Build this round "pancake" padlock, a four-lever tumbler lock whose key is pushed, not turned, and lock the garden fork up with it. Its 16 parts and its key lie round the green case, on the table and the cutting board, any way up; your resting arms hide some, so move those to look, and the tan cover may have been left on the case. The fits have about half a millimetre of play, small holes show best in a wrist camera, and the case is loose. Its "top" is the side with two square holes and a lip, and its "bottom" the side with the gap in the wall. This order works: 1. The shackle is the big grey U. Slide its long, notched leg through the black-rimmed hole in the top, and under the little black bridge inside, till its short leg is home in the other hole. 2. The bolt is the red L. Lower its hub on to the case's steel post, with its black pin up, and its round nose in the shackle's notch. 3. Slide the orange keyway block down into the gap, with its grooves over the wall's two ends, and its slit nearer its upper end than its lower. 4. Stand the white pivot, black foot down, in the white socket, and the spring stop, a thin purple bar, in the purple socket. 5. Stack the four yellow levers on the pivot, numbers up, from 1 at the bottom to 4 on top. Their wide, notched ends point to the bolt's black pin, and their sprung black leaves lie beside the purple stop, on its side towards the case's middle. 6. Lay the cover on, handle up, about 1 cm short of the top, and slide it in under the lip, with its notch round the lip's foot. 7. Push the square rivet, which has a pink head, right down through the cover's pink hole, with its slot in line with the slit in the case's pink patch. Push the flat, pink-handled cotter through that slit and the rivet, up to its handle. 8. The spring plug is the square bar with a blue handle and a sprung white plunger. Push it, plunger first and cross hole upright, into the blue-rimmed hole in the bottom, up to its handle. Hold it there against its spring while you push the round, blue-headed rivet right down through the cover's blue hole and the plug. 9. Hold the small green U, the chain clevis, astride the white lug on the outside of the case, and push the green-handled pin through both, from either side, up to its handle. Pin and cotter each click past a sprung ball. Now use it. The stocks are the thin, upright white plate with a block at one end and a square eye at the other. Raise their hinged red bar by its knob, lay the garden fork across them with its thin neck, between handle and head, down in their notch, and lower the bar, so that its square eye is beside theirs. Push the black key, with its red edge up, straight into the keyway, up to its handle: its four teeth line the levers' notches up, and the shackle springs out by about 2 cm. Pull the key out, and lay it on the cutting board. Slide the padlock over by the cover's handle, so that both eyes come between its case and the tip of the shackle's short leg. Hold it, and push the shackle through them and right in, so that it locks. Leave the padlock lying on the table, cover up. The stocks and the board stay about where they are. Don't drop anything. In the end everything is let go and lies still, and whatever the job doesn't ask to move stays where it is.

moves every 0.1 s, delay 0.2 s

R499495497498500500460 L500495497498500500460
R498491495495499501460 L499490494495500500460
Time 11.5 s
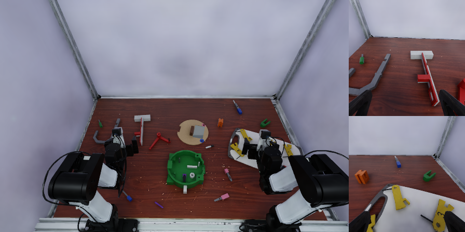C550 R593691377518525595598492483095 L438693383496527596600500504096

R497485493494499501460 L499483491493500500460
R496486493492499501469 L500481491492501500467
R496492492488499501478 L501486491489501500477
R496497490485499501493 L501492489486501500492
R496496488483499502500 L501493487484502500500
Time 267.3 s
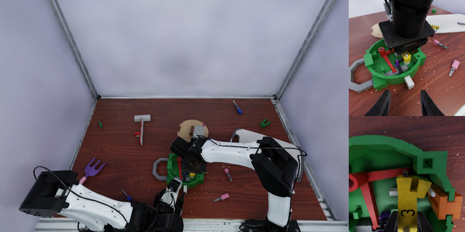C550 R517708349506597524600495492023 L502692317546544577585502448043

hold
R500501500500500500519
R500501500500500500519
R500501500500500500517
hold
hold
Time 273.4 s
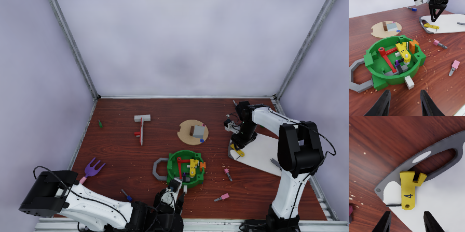C550 R575706375504600502581495558041 L502692317546544577585502448043

R501516500
R502514500
R502513499
R502513499
R502515499
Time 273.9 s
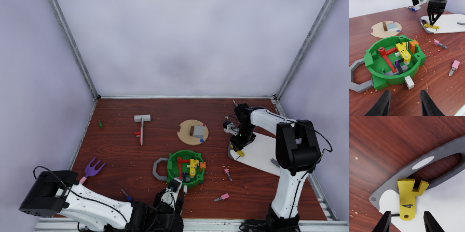C550 R575710376504600503581495558041 L502692317546544577585502448043

R502515499
R502512498
R502509498
R502506498
R502506498
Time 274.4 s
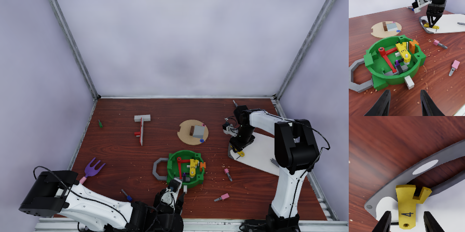C550 R575713376504600503581495558041 L502692317546544577585502448043

R502506497
R502506497
R502505497
R501502499
hold
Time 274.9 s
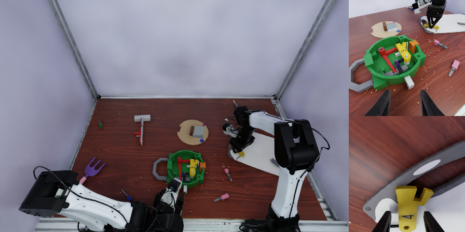C550 R575714376504600503581495558041 L502692317546544577585502448043

hold
hold
hold
hold
R500500500499500500460
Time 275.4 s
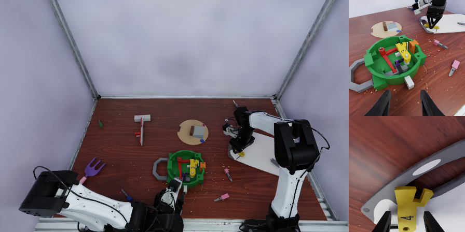C550 R575714376505600503581494558041 L502692317546544577585502448043

R500500500499500500460
R500500500500500500479
R500500500500500500479
R500500500500500500479
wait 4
R499488499
R497476499
R481465497501506500490
R466455499503511501490
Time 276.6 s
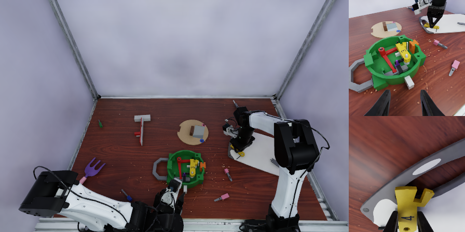C550 R576714375505600501581495558022 L502692317546544577585502448043

R455455496505514502490
R453458493506516503490
R458463491505519503490
R473471494504516502490
R471473495504516503490
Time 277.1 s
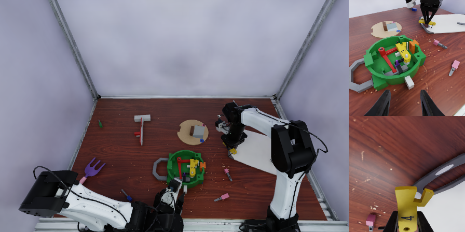C550 R561704373506600502587494549022 L502692317546544577585502448043

R468474492504517503490
R460472490505518503490
R468474493505514503490
R469477491504516503490
R468479489503518504490
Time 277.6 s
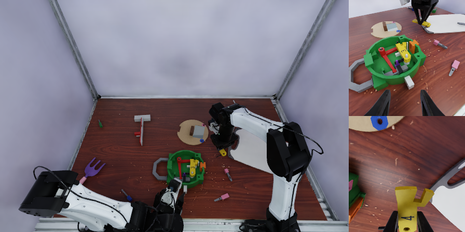C550 R547700369505600502593494537022 L502692317546544577585502448043

R462480486503519504490
R469482490503514503490
R470486488502515503490
R469491485501517502490
R464494480500519502490
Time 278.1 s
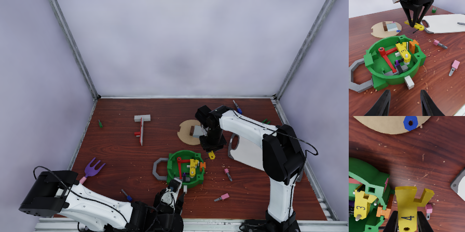C550 R536697363504600502597495522022 L502692317546544577585502448043

R470495484500514502490
R473498485500514501490
R477499486500515501490
R476500486500515501490
R476499485500513501490
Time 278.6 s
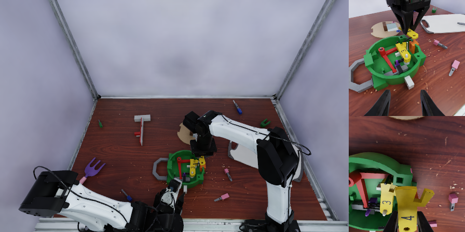C550 R525697356505600500600495507022 L502692317546544577585502448043

R479498489501511501490
R485500494501509501490
R490502497501507501490
R492503500501506501490
R492504500502504502490
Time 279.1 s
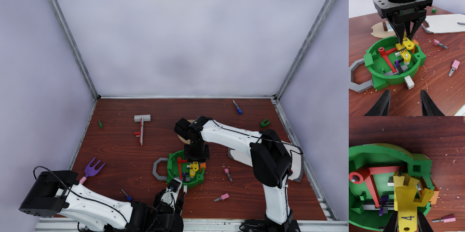C550 R519700351506600498600494498022 L502692317546544577585502448043

R492505499502503502490
R492507498502503502490
R494507498501503501490
R495505499
R495503499
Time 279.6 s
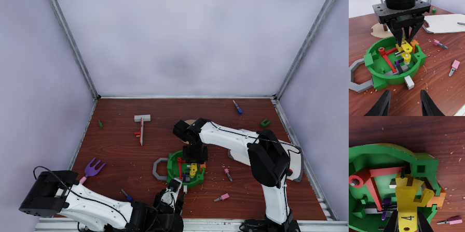C550 R518702351506600499600494495022 L502692317546544577585502448043

R496501499
R497501499
R497501499
R497501499
R498500498
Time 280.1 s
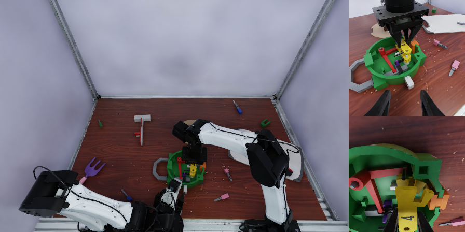C550 R518702351505600499600495494022 L502692317546544577585502448043

R499500499
hold
hold
hold
R500502500
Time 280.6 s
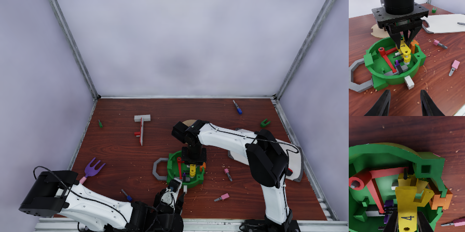C550 R517703350505600499600495493022 L502692317546544577585502448043

R501505500499501501490
R501505500
R501503501
R500501502
R501501502
hold
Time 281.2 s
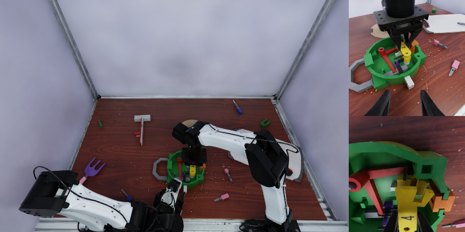C550 R517704350504600499600495493022 L502692317546544577585502448044

R501500501
R501500501
hold
hold
R501499502
R501499502
R501499502
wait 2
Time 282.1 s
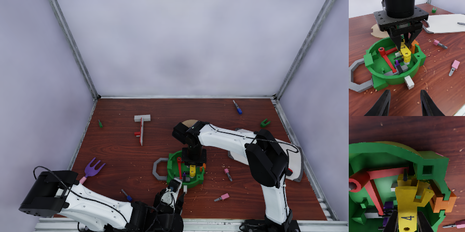C550 R517704350504600498600496492022 L502692317546544577585502448044

hold
R500501501
R500502501
R500503501
R500504500
R500505500
R500506500
R500506500
R501506499
R501505499
R501505499
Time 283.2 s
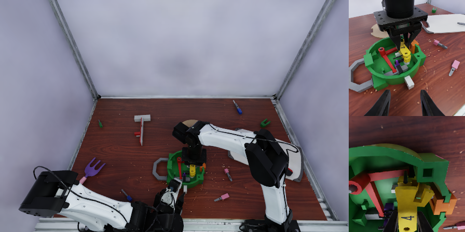C550 R517705351504600499600496492022 L502692317546544577585502448044

R501504499
R501504499
R501502499
hold
hold
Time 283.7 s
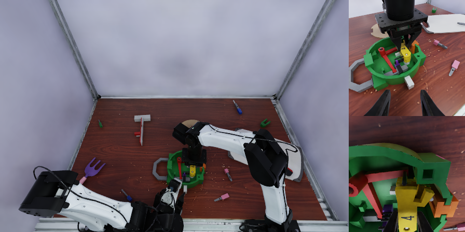C550 R517706350504600498600496492022 L502692317546544577585502448044

hold
hold
R500502500
R500504500500499500490
R500504500
R499503500
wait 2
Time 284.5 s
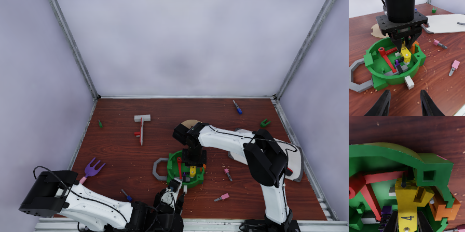C550 R517707350504600498600496492022 L502692317546544577585502448044

hold
R500501500500499500519
R500501500500499500519
R500501500500500500517
hold
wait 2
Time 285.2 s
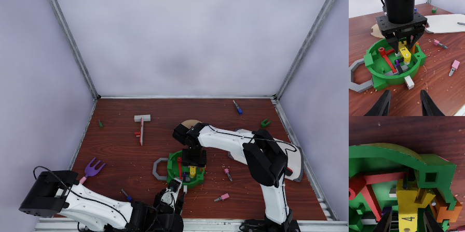C550 R517707350504600498600496493040 L502692317546544577585502448044

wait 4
R500493500
R500487500
R500476500
R499464500
R496463516505501501500
R496466530510502501500
R498475528510502500500
R501486535512503499500
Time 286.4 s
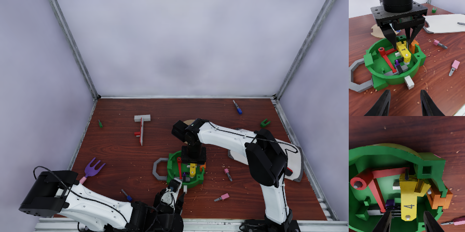C550 R516700353503600500600497492040 L502692317546544577585502448044

R501495539512503497500
R499497544514503498500
R497496552516503499500
R497495554518503499500
R497494554518503499500
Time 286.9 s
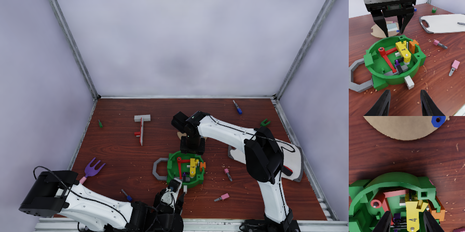C550 R516699365506599511599496487041 L502692317546544577585502448044

R498497555519504498500
R499498556519504498500
R500498554518504498500
R501498552517505498500
R501496547516504498500
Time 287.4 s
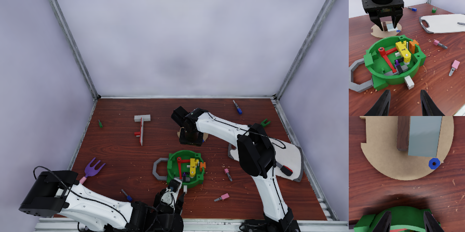C550 R517702382510596526598495481041 L502692317546544577585502448044

R501495542515504498500
R500494536514503499500
R500493531512503499500
R500492528511502499500
R499491526510502499500
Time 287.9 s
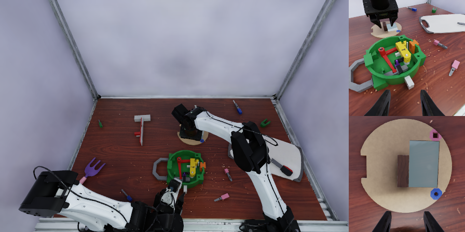C550 R519705393514592536597494476041 L502692317546544577585502448044

R500491524510502500500
R500491523509502500500
R500492522509502500500
R500493521508502499500
R500493519507501499500
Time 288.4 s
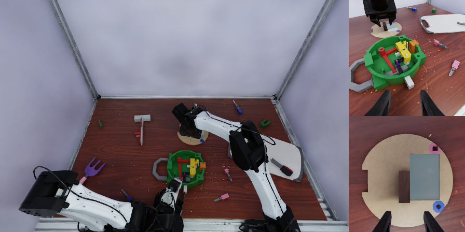C550 R520706398516590540596495474041 L502692317546544577585502448044

R499490516507501500500
R499488514507501500500
R498488513506501500500
R498489512506501500500
R498489512506500500500
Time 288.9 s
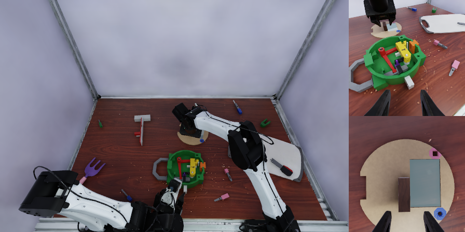C550 R520707400517589542596494473041 L502692317546544577585502448044

R499491509505500500500
R500494507503500500500
R500495504
R499497503
hold
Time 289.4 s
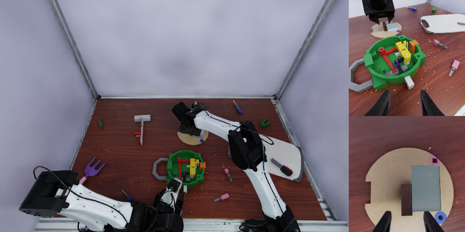C550 R520704403517587546596496473041 L502692317546544577585502448044

hold
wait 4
R501508504500500500491
R502513507500500500491
R502513508500500500494
R502512508
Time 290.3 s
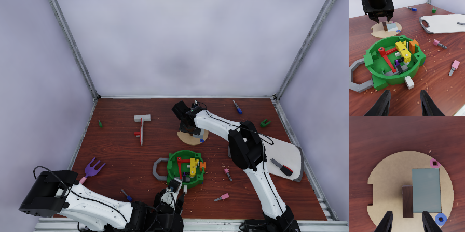C550 R520706404517587546596496473032 L502692317546544577585502448044

R501509508
R499507508
R499505507
R499506506
R499506505
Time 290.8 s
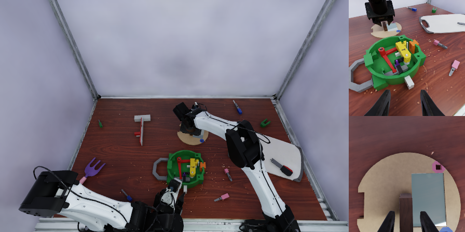C550 R521710406518587546596495473032 L502692317546544577585502448044

R499507505
R499508505
R499506504
R498503503
R498500502
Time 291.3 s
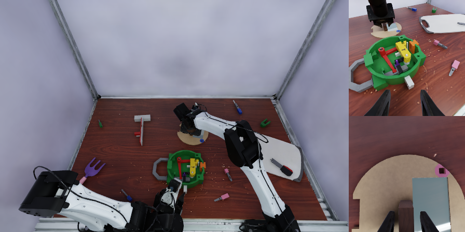C550 R521713408518587546596494473032 L502692317546544577585502448044

R498499501
R498500501
hold
hold
R498500500499499501469
R499500500499499501469
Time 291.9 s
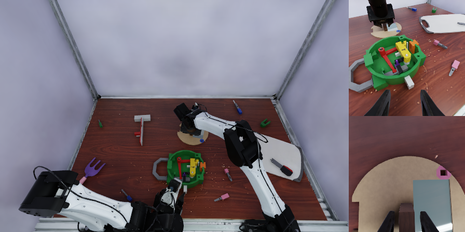C550 R521713408518587547596495473032 L502692317546544577585502448044

R499500499499499500486
R500500499500500500486
R500500499500500500486
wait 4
R499489498 L496504500501497500500
R498477497 L492507501501494500500
R495466489500499501490 L486512504503490499500
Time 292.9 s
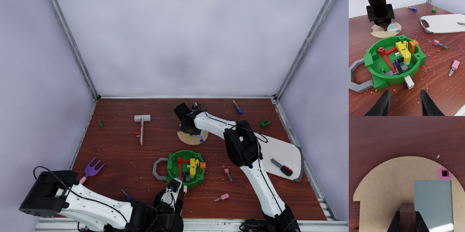C550 R521713409517587546596496473015 L502692317546544577585501448044

R491456481502498502490 L481512505505487498500
R490451477503498502490 L479512506506486498500
R486444470505497503490 L477509507508486497500
R484443466505498504490 L476506507510487496500
R488449462505498504490 L476504507512487494500
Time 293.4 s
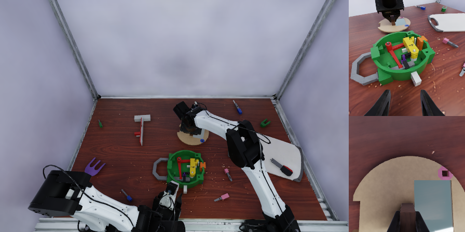C550 R519705404516588545597495476015 L498698318536541583591503459044

R494462473504500502490 L480502506510490496500
R497467471503500502490 L482499506510492496500
R497467469504500502490 L484496505510494496500
R498465460504499502490 L484496504511495496500
R497465469505499502490 L486498504509496499500
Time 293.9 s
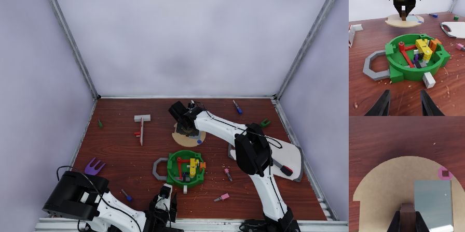C550 R514695392511588547598498480015 L493699319529532590595501469044

R497467469505500503490 L488497504507497500500
R500473466505500502490 L491496503505498500500
R503478457504499501490 L492497502505499501500
R501479468504500501490 L493498502504500502500
R501482469505500501490 L493498502504500503500
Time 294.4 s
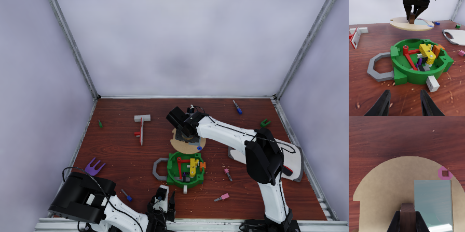C550 R512690378508588547599499486016 L492699320528527592596498472044

R504488469504500501490 L494499502503500503500
R509496460503499499490 L497498501
R504492470504499500490 L498499500
R504494474505500501490
R505497479505501501490
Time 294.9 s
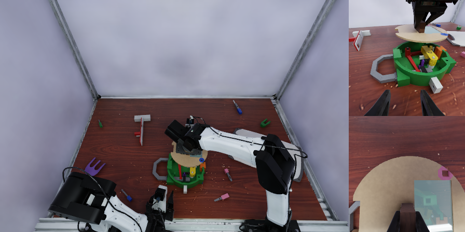C550 R512691363507589545600496491016 L490699320527524593596500472044

R509501477504501500490
R506499479504500500490
R504495486505501501490
R503494492506501502490
R503495496506502502490
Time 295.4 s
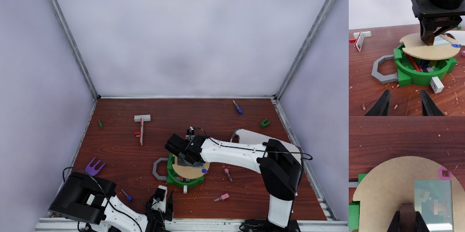C550 R513696354509589544600494494016 L490699320527524593596502472044

R504496498506502502490
R503496499506502502490
R502496499505501502490
R502495499505501502490
R502496498505501502490
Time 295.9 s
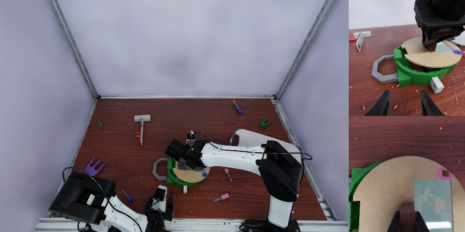C550 R514699352508589545600494494016 L490699320527524593596501472044

R502494498505501501490
R501492499505501501490
R501491499504501501490
R502491499504501501490
R503491499504501501490
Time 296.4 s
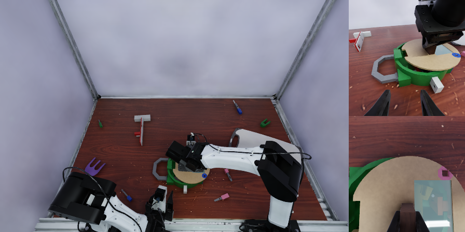C550 R514701352508589545600494494016 L490699320527524593596501472044

R502491499504501501490
R502491499504501501490
R502491501503501501490
R502495501
R502498501
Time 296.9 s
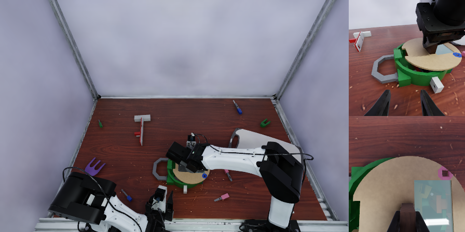C550 R514699352507588548600496493016 L490699320527524593596501472044

hold
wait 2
R500504500
R500506499
R500508500
R499509500
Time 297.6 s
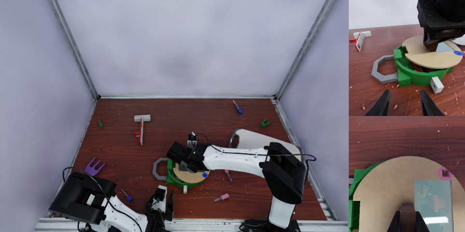C550 R515698352507587549600496493016 L490699320527524593596501472044

R498507501
R498506501
R498505501
R498505500
R499505500
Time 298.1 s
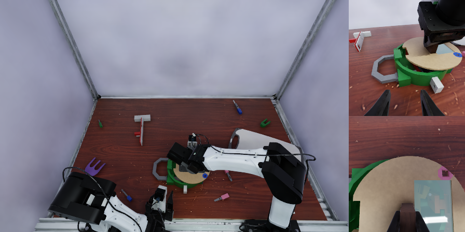C550 R515699352507587549600496493016 L490699320527524593596501472044

R499506500
R499505500
R499505500
R500505500
R500505500
R500502500
hold
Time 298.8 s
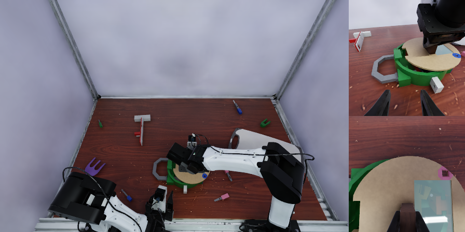C550 R514700352507587549600496493016 L490699320527524593596501472044

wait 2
R499502500
R498503500
R496503500
R494503500
R492501500
R490500500
